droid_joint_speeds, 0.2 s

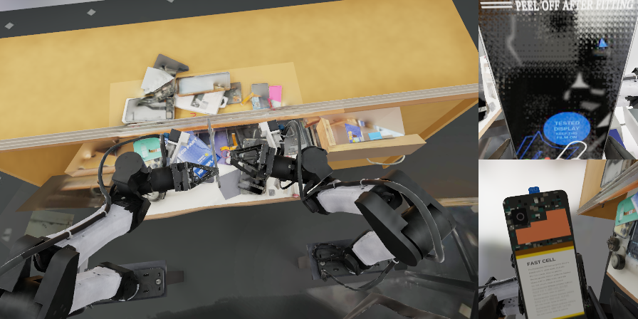R joints 32 94 23 74 -41 85, 263 -18 191, 30 95 5, 15 1 -99, 92. L joints -24 83 26 49 62 -63, 235 42 189, 7 -99 -7, -33 -9 94, 72. Camera 6 -10 873, 35 -2 -94, -11 -99 -2

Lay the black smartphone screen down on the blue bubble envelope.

[0.09, 0.07, 0.11, -0.03, 0.10, -0.03, 0.00, -0.02, 0.04, -0.12, 0.43, -0.22, -0.40, 0.66]
